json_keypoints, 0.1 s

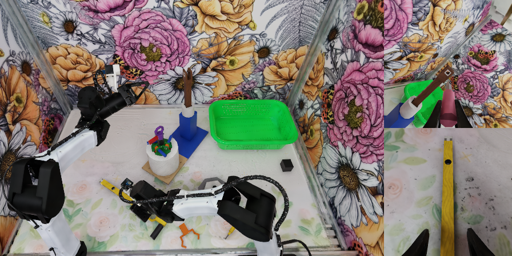R 205 138 49, 38 58 -72, 84 -55 0, 49. L 484 96 366, 55 -82 18, -65 -28 71, 16. Camera -145 -50 876, 65 -1 -76, -2 -100 0
{"right": {"points": [159.1, 69.0, 136.0, 175.9, 157.1, 49.2, 233.4, 119.6, 49.4]}, "left": {"points": [417.6, 194.3, 344.5, 472.1, 91.4, 378.6, 495.2, 101.5, 353.5]}}

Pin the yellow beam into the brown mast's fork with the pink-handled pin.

{"right": {"points": [168.5, 77.2, 127.0, 186.1, 167.0, 41.8, 244.5, 128.3, 41.9]}, "left": {"points": [417.5, 194.4, 343.2, 477.2, 93.6, 371.3, 490.1, 99.3, 357.0]}}
